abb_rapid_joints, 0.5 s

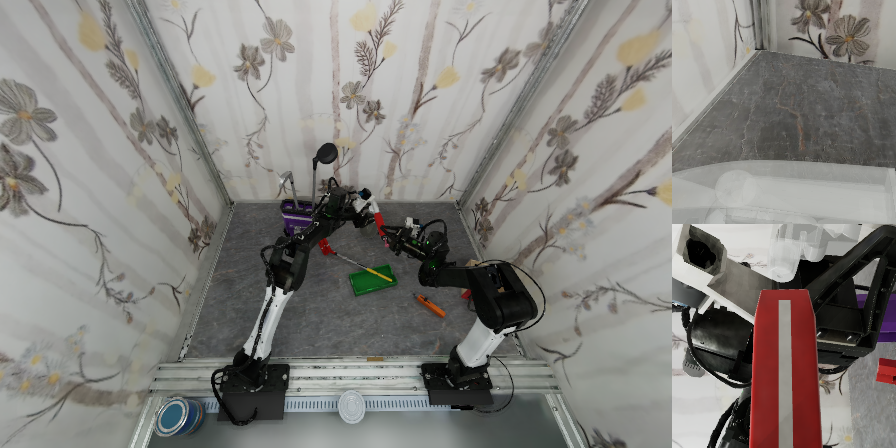R joints 11 101 42 61 -41 91, 416 -106 206, 61 79 1, 1 0 -100, 27. L joints -26 145 120 5 45 14, 547 -90 160, 28 -92 -27, -96 -29 -2, 64. Camera -112 73 897, 63 -2 -78, -1 -100 1
T_ROB_R: MoveAbsJ [11.2,101.0,42.1,61.2,-41.4,90.7], vmax, fine, tool0;
T_ROB_R: g_MoveTo 27.1;
T_ROB_L: MoveAbsJ [-26.2,145.1,120.1,4.7,44.6,14.4], vmax, fine, tool0;
T_ROB_L: g_MoveTo 64.3;

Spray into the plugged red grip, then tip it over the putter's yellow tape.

T_ROB_R: g_MoveTo 0.0;
T_ROB_L: MoveAbsJ [-25.9,146.9,123.1,3.0,45.1,14.2], vmax, fine, tool0;
T_ROB_L: g_MoveTo 48.1;
